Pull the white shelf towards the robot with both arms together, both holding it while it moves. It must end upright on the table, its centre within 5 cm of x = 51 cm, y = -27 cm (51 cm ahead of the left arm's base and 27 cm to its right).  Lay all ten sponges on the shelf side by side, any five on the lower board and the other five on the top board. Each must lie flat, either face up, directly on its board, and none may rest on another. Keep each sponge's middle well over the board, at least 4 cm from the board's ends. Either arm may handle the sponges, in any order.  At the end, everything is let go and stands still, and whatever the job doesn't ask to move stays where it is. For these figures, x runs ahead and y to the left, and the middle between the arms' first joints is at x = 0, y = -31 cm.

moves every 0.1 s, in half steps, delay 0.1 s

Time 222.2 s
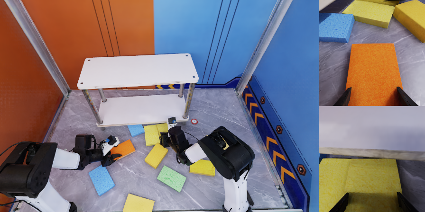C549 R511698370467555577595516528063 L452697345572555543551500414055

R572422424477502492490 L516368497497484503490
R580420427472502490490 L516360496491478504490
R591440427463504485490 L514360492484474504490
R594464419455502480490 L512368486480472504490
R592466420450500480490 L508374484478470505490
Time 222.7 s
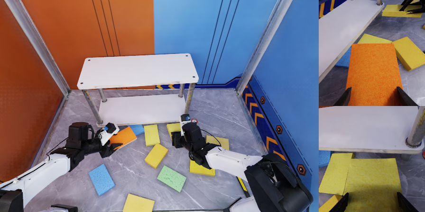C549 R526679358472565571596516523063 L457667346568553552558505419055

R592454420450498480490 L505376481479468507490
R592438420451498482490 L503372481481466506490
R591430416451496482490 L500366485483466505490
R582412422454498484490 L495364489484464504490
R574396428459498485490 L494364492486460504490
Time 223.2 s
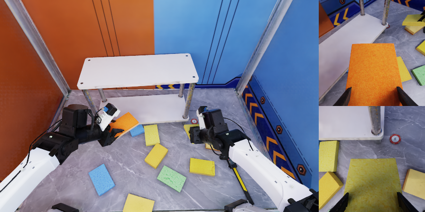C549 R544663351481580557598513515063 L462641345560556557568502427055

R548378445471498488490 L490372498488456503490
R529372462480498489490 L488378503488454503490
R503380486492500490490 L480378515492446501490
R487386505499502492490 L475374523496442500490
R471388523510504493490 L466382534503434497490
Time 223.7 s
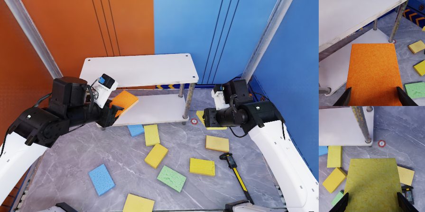C549 R550630351485582555599509513063 L465609348545557569584500446055

R460384539520508496490 L457392542507430497490
R455386552529510497490 L449416554510428498490
R452386566533512497490 L445430565514426496490
R451396584535512496490 L444460573513432499490
R449402600536514498490 L448478578511440500490
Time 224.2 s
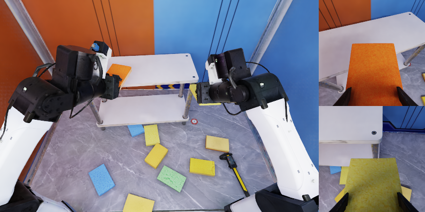C549 R538604362486568572599505515063 L462592361517551585598499481055

R453434611533514497490 L452506587507450501490
R456460616530512498490 L455524595504458500490
R465496617523510499490 L455540595502468499490
R467510622522508500490 L466538595506476498490
R474528613518504501490 L478534583507486495490
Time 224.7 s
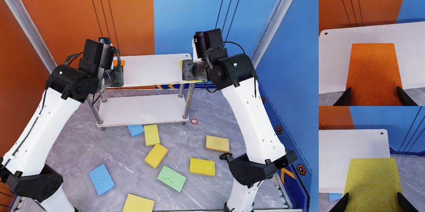C549 R529601384490559580599502511063 L456603379496554584600502503055

R478532607516504502490 L486538575505492496490
R488532590514502503490 L493534566505496496490
R488532581512502503490 L496530558505498496490
R488530564510500502490 L500520546505498496490
R487524556510498502490 L500510537505500496490
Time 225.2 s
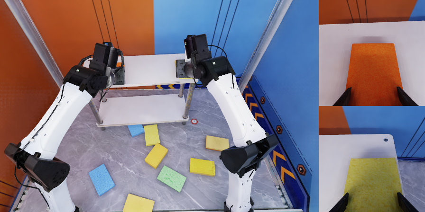C549 R528611398492558581600501509063 L454614390493557582600502507055

R487510540510498502490 L498498527507500497490
R488500529508498503490 L498494516506500498490
R490496522507500501490 L496494510
R493498518505500502490 L497494508
R492494516507500501490 L497494508
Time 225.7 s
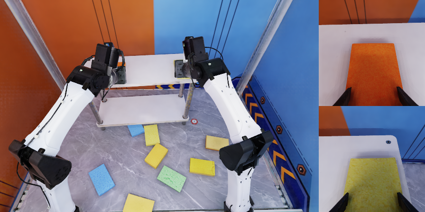C549 R527613401492557582600501509063 L455614393494556582600500507055

R494494516507500501490 L497494508
R495494513505500502490 L497494508
R495496509 L496496506
R498496505 L497496503
R498494501 L498496501
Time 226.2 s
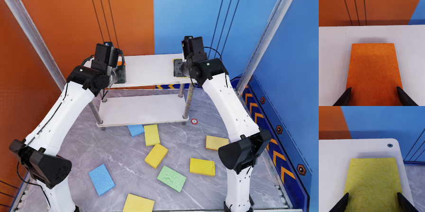C549 R526613404491555583600502510063 L454614394494555583600500507055

R500494500
R499496498
hold
hold
hold
R501500497500500500534 L500498500500500500540
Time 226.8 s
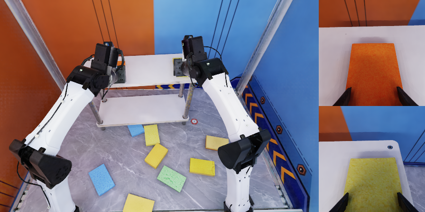C549 R526612404491555583600502510063 L454614394494555583600500507055

R501500497500500500534 L500498500500500500540
R501498497500500500527 L500496500500500500532
L500496500
R503478488506500500500 L500476489509500501500
R503458477513500501500 L500456478518500501500
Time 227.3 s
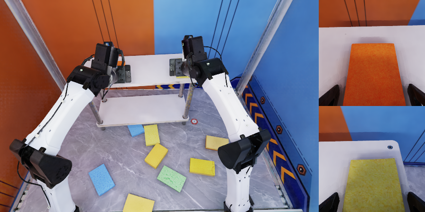C549 R526612404491555583600502510095 L455614394494555583600500507094

R508442453518496501500 L501444456524504501500
R514416431525492503500 L499430435530506500500
R524416397523474503500 L507428404532508499500
R529426377521458504500 L515434387532506498500
R534460360512438502500 L524466371524498496500
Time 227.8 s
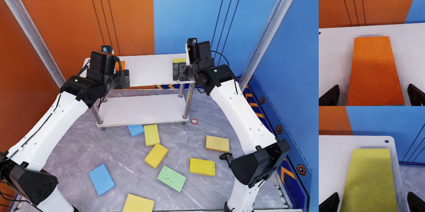C549 R529608390484551584598500519095 L456610382497547588600502502094

R540486357504426500500 L528496365518490497500
R532526360498420496500 L529534368511486495500
R521560359493414494500 L526560376507484495500
R512598363490414491500 L522582393504492494500
R509616366488416492500 L523594406501498493500
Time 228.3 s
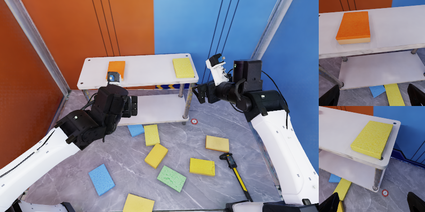C549 R544613365455552573585499553095 L467619355499543590600504499094

R508630375489422494500 L526604422503508492500
R509632381491426495500 L532608432504516490500
R509636388494432496500 L539614444504526490500
R511636393495438498500 L547612452503532488500
R511638398498442501500 L558612458503540486500
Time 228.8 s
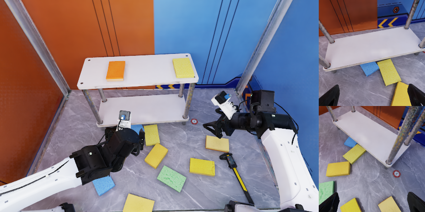C549 R552642347438561549561499579095 L472648340510547588599506486094

R513638401499444503500 L567614459503548486500
R509638409497446503500 L571608462503550488500
R508634412495450504500 L573602463503550488500
R503616419496454506500 L571590468503546488500
R499602426499458507500 L565578468503542488500
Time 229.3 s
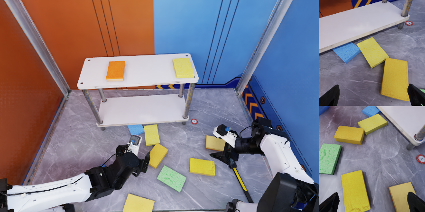C549 R559669335431565532539497592095 L480673333530550581593505463094

R493584436497462508500 L556554474505534485500
R491574443496468506500 L551540476505528485500
R485554454493472505500 L539524484505522487500
R480540463492478506500 L529516486506516489500
R478522468490486507500 L519504488504512490500
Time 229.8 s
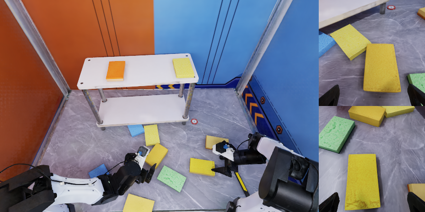C549 R561686328427566519519493598095 L487688330545550574585502447094

R478510468487492510500 L513498490503508492500
R479502465483494511500 L509494490502506495500
R479498465481496512500 L504498490
R479498465479498513500 L502502488
R479496465479498513500 L502502488
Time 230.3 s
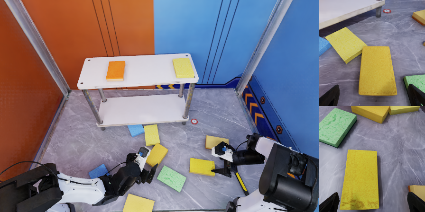C549 R560688329427566519516490598095 L489687330547548574584501446094

R479496465479498511500 L501502491
R480494469481500510500 L500502494
R485492474484500509500
R490492481488502507500
R493494488493502505500
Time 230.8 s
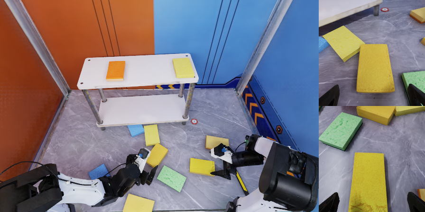C549 R558688325425565513515497599095 L489688329549548573583501444094

R495496493
R497496499
R500496504
R500496504
R500496506
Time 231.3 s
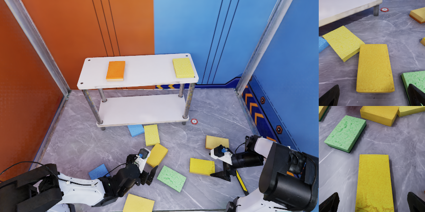C549 R558688324424564512515500599095 L489688329549548573583501444094

R502496504
R502496504
R502498504
R502498504
R502498504
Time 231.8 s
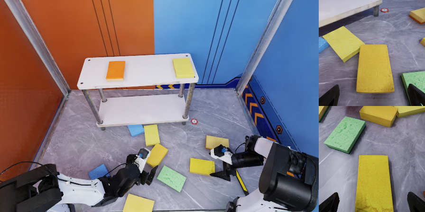C549 R558687324424564512515500599095 L489688329549548573583501444094

hold
hold
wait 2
R491512504 L508516514499500498493
R481524506 L515534526499500498493
R470540506 L521556535
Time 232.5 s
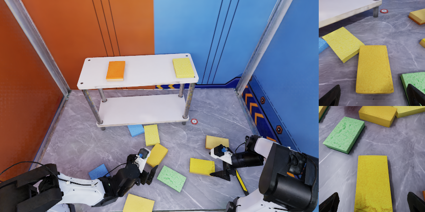C549 R557688324424564512516499599095 L490689329549548573583500444088

R465550510 L525562539
R471552514 L532538539504500494500
R477550518503502501500 L534522535507500491500
R485544517 L527502528509500490500
R487538516 L517496521505500491500
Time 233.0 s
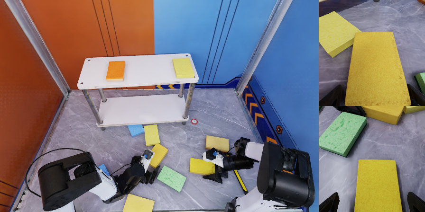C549 R551696324424564511515500599095 L492701333548550572583501444088

R492526512 L509494516504500494500
R495518509 L506496515
R496512506 L505500513
R496510502 L505504511
R496510500 L504506509
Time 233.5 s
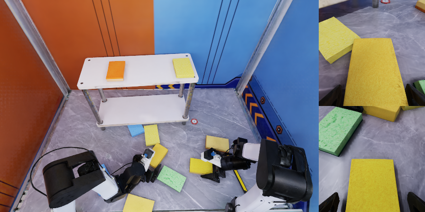C549 R550699326424564514516498599095 L493700335550547573583500444088

R495510498 L502506504
R497508497
R497504499
hold
hold
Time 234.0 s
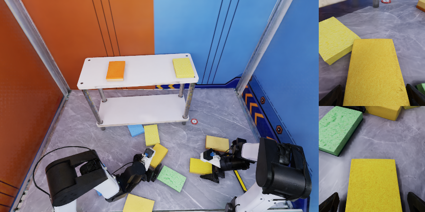C549 R550700326424563513515499599095 L494700335550547573583500444088

hold
hold
R500502500498500501460 L500500500500498500460
R500502500498500501460 L500500500500498500460
R500500500500500500460 L500500500500498500460
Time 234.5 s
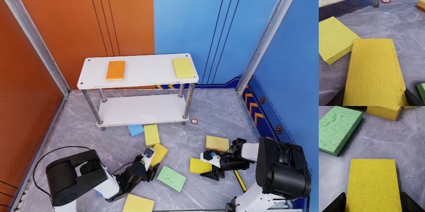C549 R549700326423563512515500599056 L494700335550547573583500444057

R501498502500500500460 L498502501500498500460
R501498502500500500460 L498502501500498500460
R501498502502500499460 L500500500500498500460
R501498502502500499460
R495486504500502500490 L498476496
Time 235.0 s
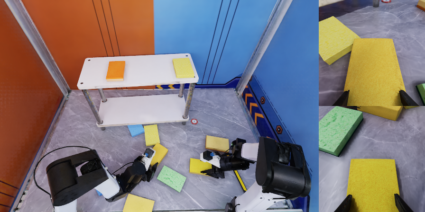C549 R549700325423563512515500599054 L494701335549547573583500444057

R488472507500504500490 L499454492502494499490
R469458515503512503490 L503408486503484497490
R455446521502518506490 L505372481507474495490
R439444526502524510490 L500350480507462497490
R432444533500530511490 L486352482505454502490
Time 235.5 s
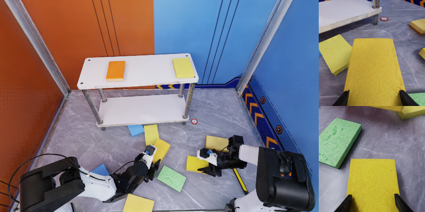C549 R542693327423562516519498598054 L499679333547538579587496450057

R426442542501536513490 L471364484503446507490
R424436552504540514490 L461372486502442514490
R419430566505548513490 L455374491503442516490
R412424578507554512490 L448370496505442517490
R401414600511564515490 L437366511506446519490
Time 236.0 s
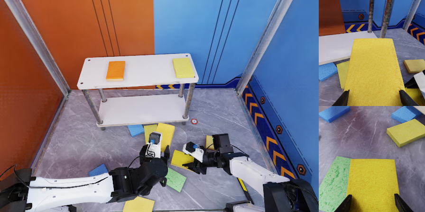C549 R523683328422558524531503595054 L503644331525531592597490477057

R397404621516574517490 L436368523505450522490
R404396658521586519490 L434382543502456525490
R411388690528594521490 L431392557501462528490
R435396712531596522490 L423404580499472529490
R453406719533596521490 L425408590497480529490
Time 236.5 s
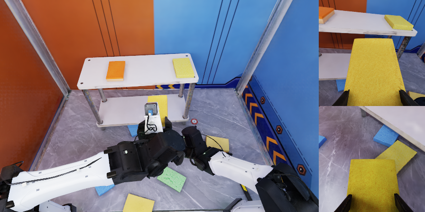C549 R502677344432558545558504581054 L498615339503526597599487500057

R481420723532592519490 L431418603493490529490
R497428720533586516490 L443428611489500526490
R510438715530580514490 L453452620484510524490
R518446712529576512490 L459468624480514524490
R527458703521572509490 L471504616474516522490
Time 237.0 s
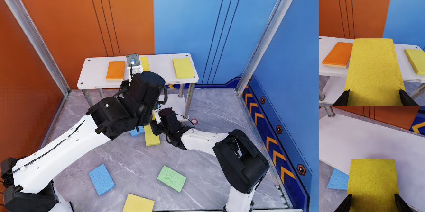C549 R493674384461552576589500546054 L482592367489524596599490513057

R536476689513570505490 L483534603471518519490
R537492656503560501490 L493580577466518517490
R538506625495550498490 L501602560462518514490
R538518584488538497490 L505608537465514510490
R536524559485530495490 L506598526470512506490
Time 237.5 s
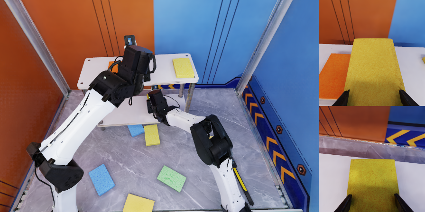C549 R493678413484555582598501519054 L478601387491537592599498511057

R533524538484522494490 L505580513477508503490
R529520529485518495490 L504570509481506501490
R527504523494516496490 L504552505486504502490
R525490522502512499490 L503534503489504500490
R522486521506512500490 L501522502493504499490
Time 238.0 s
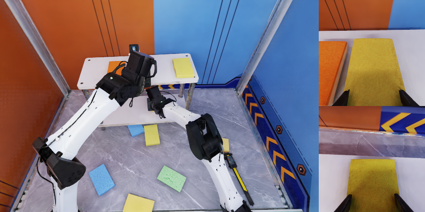C549 R495684415490566574599500514054 L478610388493545589600500508057

R520486522509510501490 L500518500494502500490
R521484524509510501490 L497518499494502500490
R521486524509510501490 L499516498494502500490
R520486522508510499490 L499516498494502502490
R517486519508508499490 L497510499
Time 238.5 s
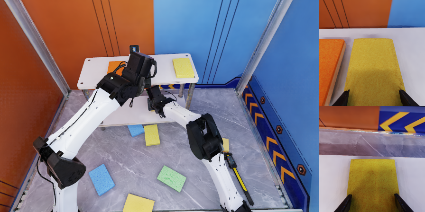C549 R496683416491566575599500512054 L479612389494546589600499507057

R508488514508506499490 L498510496
R499488509506502500490 L497504497
R496490506 L497504497
R491490504
R493490503
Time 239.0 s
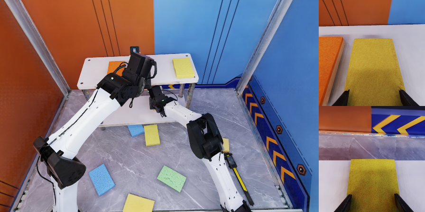C549 R499683417494565576600499509054 L479613389494547588600500507057

R493490503
R494492502
R496494500
R497496499
hold
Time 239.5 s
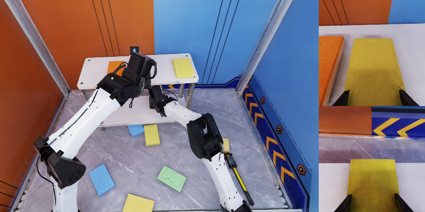C549 R498682418494564577600499509054 L478613388494548588600500507057

L499496498
hold
R499498498500500500538 L499496498502500499532
R499498498500500500538 L499496498502500499532
R499498498500500500531 L499494498502500499527
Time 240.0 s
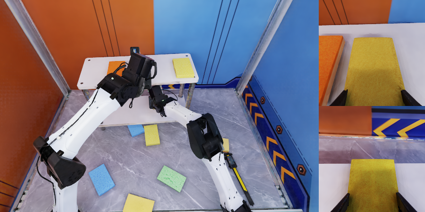C549 R498682418494564577600499509090 L478615388493548587600501507087

L500484500
R501480491504500500500 L500464489514500498500
R501464482509500501500 L501444478523500499500
R503460466509500501500 L500438459525508498500
R501446456512500502500 L503432445527514497500
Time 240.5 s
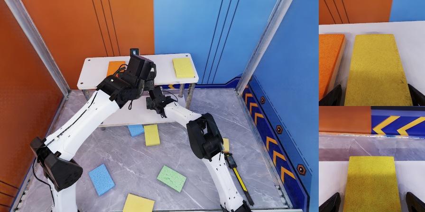C549 R499685416494564577600499508091 L478613386494545589600502506088

R497434432512500503500 L502458417516530496500
R498434412515500505500 L501484395505546496500
R499436385515502505500 L504520375490562498500
R500434372516502508500 L510538363482572499500
R502436365517506510500 L515556361475580502500
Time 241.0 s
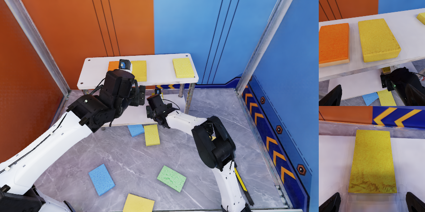C549 R500680396494563578599495512091 L473613363516547587598502481088

R505438363517508510500 L519574360469582509500
R509448366517510510500 L513596360468584516500
R513458366515512511500 L510612355469588520500
R517474380515514509500 L508622354474590520500
R520484392512518508500 L506622354479592517500
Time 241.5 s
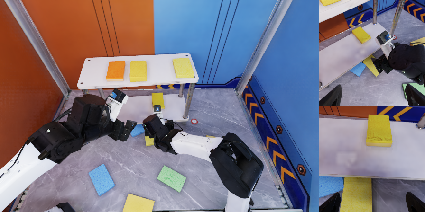C549 R499674369492557581599496513091 L470627339545561565581501442088

R520502418514520507500 L506624359488594512500
R522518434514522507500 L505626363492594508500
R515522459518518506500 L506628370496596502500
R508516477520512507500 L506626376500596496500
R490506498525504507500 L506624385501594491500
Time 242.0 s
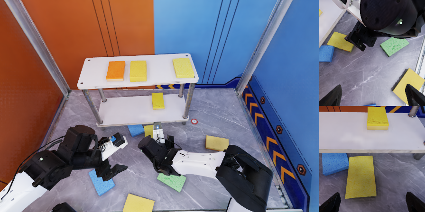C549 R499677353494550586600498507091 L466656312566570527538500407088

R481510506526496504500 L506618387503594486500
R476518510522490500500 L509602398504586483500
R474520511517488499500 L509590407503578481500
R476528510506488498500 L512570425504566479500
R481542506493490499500 L511562439500554480500
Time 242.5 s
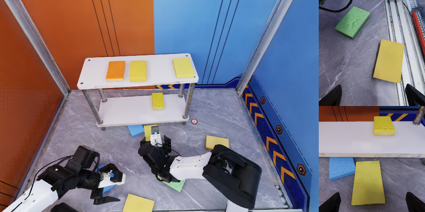C549 R494680355489540591599500512091 L464680294572569494492499400088

R489548500485492495500 L512544456501540482500
R493546499481494495500 L515530470499528483500
R496532500485496495500 L516510480500518485500
R500526500488498497500 L513500484496512486500
R506526498490500496500 L510494483493508490500
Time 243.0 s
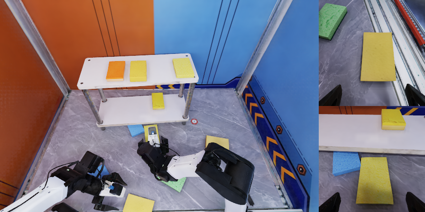C549 R491684355485544589599500516091 L464688290573567486478503403088

R507526497491500495500 L509496479488506492500
R508522499492502497500 L508498477486506493500
R506522500492502497500 L508498477486504493500
R506518498494502496500 L507498480489504494500
R504512498 L505498485491502495500
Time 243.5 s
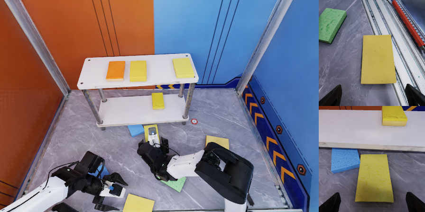C549 R492686355486547587599500516091 L465687290574565484476504403088

R502504499 L501498493494500496500
L500500496
hold
hold
hold
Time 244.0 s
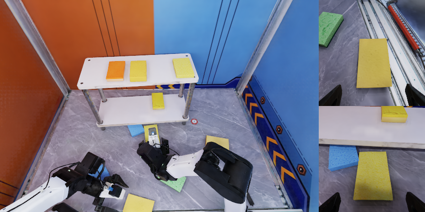C549 R492687355487548587599499516091 L466687288576563481475502403088

hold
R497516514 L509514496499500503507
R495534530 L521526493499500503507
R493552540 L532542493
R489554541 L538550502503494501500
R484538535505496507500 L537550515507492501500
R479522528508494508500 L535542526513490499500
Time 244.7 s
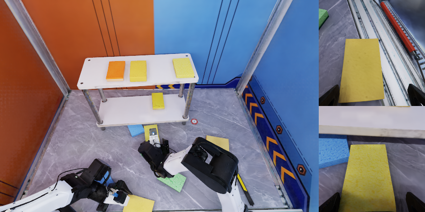C549 R493700360490551585599496514091 L470696281574562473471493405094

R480502519508494510500 L533530536516490497500
R483492511507496506500 L528522536518490497500
R492492506505496502500 L517518530516490502500
R493492503505496502500 L506516526513490505500
R494492502 L499514522509490507500
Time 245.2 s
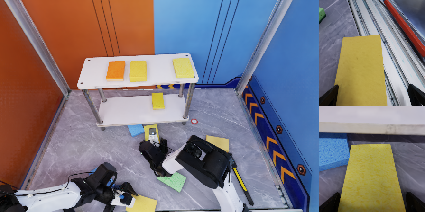C549 R492701363488549586599499515091 L474699283576560476472496404094

R494494502 L498510520509492507500
R498496501 L501506519509494505500
L501506519510494504500
L503504516510496502500
R504504498 L503502512507498501500
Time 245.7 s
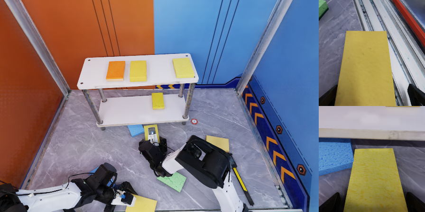C549 R490699363486547587599500516091 L474701285575563480475498403094

R506506498 L502500506
R506506498
R504504498
hold
hold
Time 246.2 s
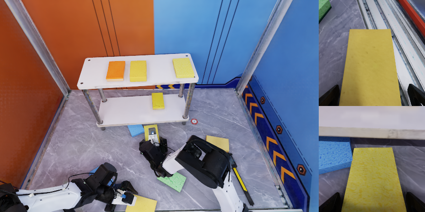C549 R491700363486547587599500516091 L474701285574564481476500403094

hold
R499502498500500500460 L500498500499500498460
R499502498500500500460 L501498502499500498460
R499502498500500500460 L500498500499500498460
R499500498500500500460 L502498499499500498460
R500500500500500500460 L502498499499500498460
